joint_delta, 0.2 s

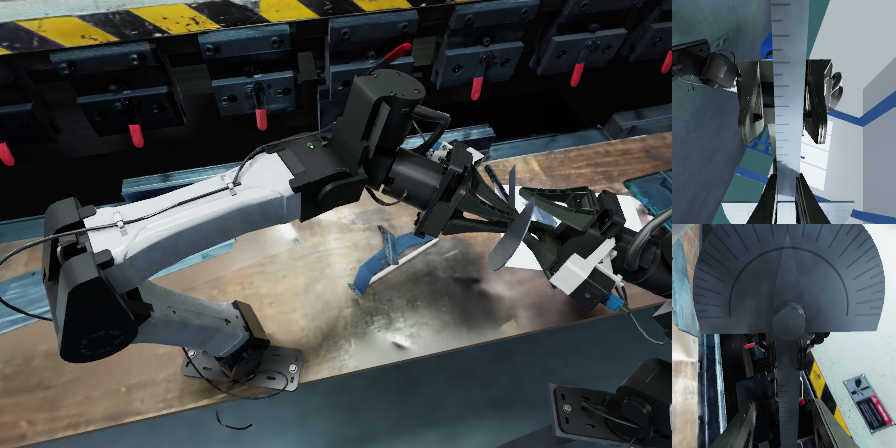R joints 45 38 26 23 -30 -66, 141 -54 324, 26 95 16, 26 -23 94, 41. L joints -50 66 60 -11 53 -94, 108 -29 341, -24 -96 -17, 25 -23 94, 14. Camera -187 123 717, 57 8 -82, 14 -99 0

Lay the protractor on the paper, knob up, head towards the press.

R517518509514520495501 L500500500500500500486
